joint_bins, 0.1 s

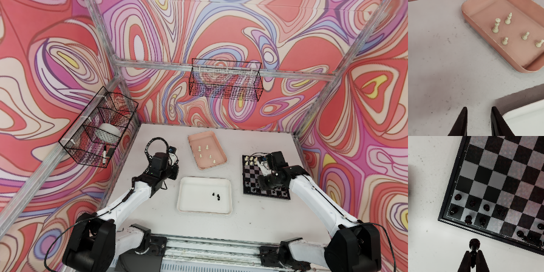R joints 16 78 58 -52 0 0, 277 -225 127, 29 10 -95, 28 -96 -1, 7. L joints -14 69 36 -8 0 1, 336 218 134, 73 -19 -66, -25 -97 0, 22. Camera -93 53 882, 65 3 -76, 7 -100 3

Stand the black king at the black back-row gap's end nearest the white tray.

126 128 127 129 128 128 8 128 128 128 128 128 128 64
